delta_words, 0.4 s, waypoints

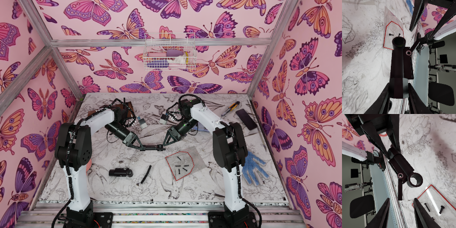R -23 743 416, -70 59 -40, 34 77 54, 40. L -147 770 410, 76 52 -39, 26 -79 -55, 30. Camera 884, 0 78 62, 100 1 0

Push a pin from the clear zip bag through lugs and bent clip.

R right 34 down 10 near 15 tipaway 9 ccw 9 tipright 7 close 21 L left 12 up 2 away 5 ccw 1 close 30
